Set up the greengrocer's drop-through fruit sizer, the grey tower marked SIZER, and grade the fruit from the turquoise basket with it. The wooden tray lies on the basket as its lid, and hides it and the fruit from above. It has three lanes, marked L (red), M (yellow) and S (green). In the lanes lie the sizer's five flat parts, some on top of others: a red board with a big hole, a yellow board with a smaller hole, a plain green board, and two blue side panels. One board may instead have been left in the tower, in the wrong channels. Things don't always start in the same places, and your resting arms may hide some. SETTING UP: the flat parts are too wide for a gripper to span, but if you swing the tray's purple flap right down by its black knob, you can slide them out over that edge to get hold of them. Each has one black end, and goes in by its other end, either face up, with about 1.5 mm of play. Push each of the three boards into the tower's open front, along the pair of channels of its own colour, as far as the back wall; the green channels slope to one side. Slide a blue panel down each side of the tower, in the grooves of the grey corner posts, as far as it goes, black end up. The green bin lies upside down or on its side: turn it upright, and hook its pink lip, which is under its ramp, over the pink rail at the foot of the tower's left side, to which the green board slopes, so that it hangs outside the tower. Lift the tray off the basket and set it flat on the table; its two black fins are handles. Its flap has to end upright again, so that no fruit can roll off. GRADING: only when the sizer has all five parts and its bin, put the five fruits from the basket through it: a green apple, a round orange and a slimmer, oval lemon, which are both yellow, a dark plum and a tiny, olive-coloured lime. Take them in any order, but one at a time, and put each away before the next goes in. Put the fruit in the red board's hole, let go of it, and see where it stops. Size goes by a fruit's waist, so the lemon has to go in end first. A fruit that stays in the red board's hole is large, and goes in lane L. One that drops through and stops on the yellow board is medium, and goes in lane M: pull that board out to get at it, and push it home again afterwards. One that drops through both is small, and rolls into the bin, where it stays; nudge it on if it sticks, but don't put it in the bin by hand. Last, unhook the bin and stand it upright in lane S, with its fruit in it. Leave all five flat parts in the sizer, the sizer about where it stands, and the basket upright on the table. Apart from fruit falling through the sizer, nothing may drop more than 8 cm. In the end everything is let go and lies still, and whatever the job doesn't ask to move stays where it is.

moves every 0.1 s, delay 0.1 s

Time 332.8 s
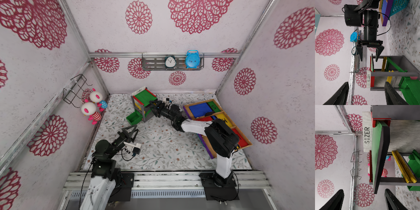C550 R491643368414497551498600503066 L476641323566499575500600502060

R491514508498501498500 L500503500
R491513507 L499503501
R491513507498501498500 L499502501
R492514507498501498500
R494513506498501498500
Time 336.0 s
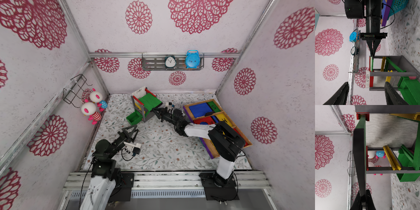C550 R496647361415501552501600500006 L476641323566499575500600501060

R523485477504498503495
R522486478504498503495
R522487478504498503495
R522487478504499503495
R522488478504499503495
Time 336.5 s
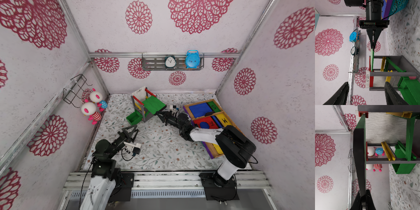C550 R503647354415501552501600500006 L476641323566499575500600501060

R523489477504499503495
R523490477504498503495
R526491474503498503495
R528490472503499503495
R530490470504499502495
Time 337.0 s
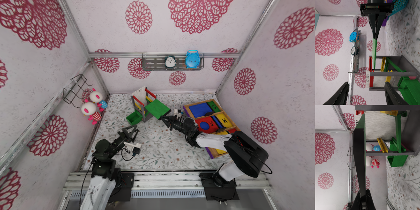C550 R511650346415503552502600498006 L476641323566499575500600501060

R529491470505499501495
R519508479505500496495
R509525487505500491495
R502532494505500489495
R498539497507501485495
